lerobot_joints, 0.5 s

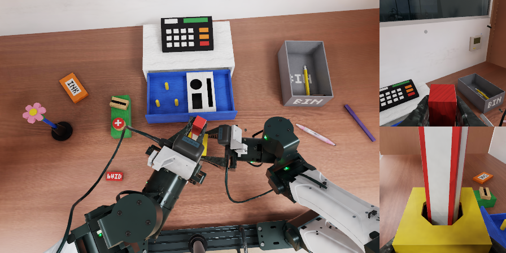R joints 22 73 19 38 -56 -16, 223 -5 191, 18 97 -17, 98 -17 4, 52. L joints -66 48 37 12 -34 4, 213 7 366, 85 -53 2, -53 -85 -4, 18. Camera 72 30 786, 32 -2 -95, -7 -100 0
{"right_j1.pos": 21.5, "right_j2.pos": 73.5, "right_j3.pos": 19.3, "right_j4.pos": 38.1, "right_j5.pos": -56.1, "right_j6.pos": -16.3, "right_grip.pos": 54, "left_j1.pos": -66.2, "left_j2.pos": 48.0, "left_j3.pos": 37.2, "left_j4.pos": 12.1, "left_j5.pos": -33.7, "left_j6.pos": 3.6, "left_grip.pos": 19}

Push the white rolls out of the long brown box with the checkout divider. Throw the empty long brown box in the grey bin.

{"right_j1.pos": 21.0, "right_j2.pos": 74.2, "right_j3.pos": 18.8, "right_j4.pos": 38.7, "right_j5.pos": -55.7, "right_j6.pos": -16.1, "right_grip.pos": 11, "left_j1.pos": -64.6, "left_j2.pos": 49.4, "left_j3.pos": 28.4, "left_j4.pos": 22.6, "left_j5.pos": -31.8, "left_j6.pos": 2.2, "left_grip.pos": 0}
